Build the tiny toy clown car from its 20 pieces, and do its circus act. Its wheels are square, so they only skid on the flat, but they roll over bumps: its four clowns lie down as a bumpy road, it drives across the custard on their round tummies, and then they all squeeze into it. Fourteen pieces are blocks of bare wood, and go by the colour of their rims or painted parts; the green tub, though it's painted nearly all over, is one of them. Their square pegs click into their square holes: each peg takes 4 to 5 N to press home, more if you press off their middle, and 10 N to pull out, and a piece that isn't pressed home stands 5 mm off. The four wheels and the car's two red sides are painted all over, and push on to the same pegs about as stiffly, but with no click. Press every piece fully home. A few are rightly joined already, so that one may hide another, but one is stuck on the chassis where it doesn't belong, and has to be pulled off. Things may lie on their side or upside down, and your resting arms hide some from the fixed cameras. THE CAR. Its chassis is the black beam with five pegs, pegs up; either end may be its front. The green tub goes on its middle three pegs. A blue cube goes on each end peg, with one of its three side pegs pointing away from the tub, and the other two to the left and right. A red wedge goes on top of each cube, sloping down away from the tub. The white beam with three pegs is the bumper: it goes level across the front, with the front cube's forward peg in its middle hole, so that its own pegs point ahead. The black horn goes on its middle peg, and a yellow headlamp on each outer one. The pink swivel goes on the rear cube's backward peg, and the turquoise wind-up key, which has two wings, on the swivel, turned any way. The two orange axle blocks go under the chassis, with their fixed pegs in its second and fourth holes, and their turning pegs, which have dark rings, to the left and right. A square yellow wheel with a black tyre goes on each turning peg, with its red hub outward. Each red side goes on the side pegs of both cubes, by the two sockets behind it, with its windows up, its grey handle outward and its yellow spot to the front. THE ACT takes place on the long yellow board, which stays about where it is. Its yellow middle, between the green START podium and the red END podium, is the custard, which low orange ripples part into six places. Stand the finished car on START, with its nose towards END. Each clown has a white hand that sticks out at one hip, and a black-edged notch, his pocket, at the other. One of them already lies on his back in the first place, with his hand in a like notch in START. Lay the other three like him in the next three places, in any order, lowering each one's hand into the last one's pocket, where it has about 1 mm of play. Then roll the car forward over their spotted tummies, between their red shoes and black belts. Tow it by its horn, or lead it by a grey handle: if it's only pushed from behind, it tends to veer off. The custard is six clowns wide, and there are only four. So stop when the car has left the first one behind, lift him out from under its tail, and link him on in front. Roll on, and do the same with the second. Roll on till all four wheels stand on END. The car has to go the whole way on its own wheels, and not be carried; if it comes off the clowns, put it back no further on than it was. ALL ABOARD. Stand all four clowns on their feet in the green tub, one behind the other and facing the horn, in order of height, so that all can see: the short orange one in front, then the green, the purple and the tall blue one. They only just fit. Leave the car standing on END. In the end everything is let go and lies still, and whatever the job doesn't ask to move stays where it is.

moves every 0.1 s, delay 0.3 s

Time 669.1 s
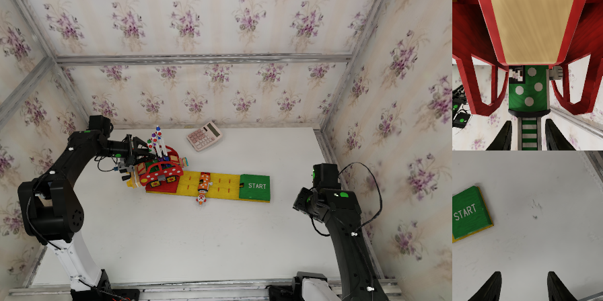C550 R568677342505591541588516455050 L438668389581551528469497595035

L468477481498502499500
L485486474500509504527
L499492469503514508527
L506496466505517512514
L507497466507518516500
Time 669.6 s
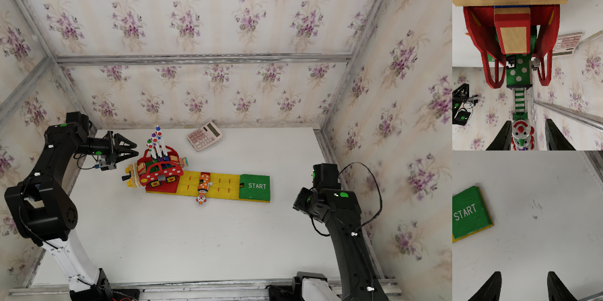C550 R568677342505591541588516455050 L424661387578553532467493594042

L507493467510518518500
L506489467513518519500
L505487466514518519500
L505490466513517519500
L504495466511517519500
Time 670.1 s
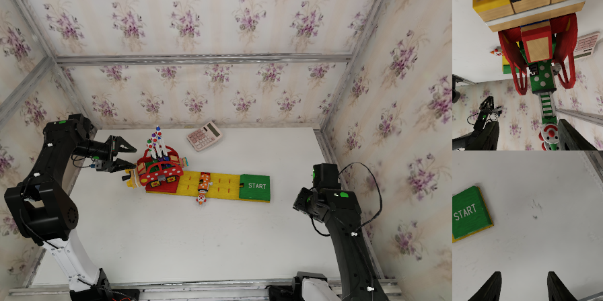C550 R568677342505591541588516455050 L425663378574564521488483598062

L504499467510517519500
L504499469511517520500
L504500470511517520500
L504500472512517520500
L503501475513516520500
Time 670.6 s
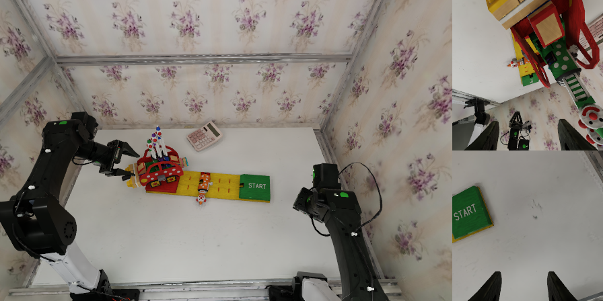C550 R568677342505591541588516455050 L429660369563576518515466593062

L504503479513516520500
L505504482514516519500
L506505487515516519500
L507507489516515519500
L509509493517515519500
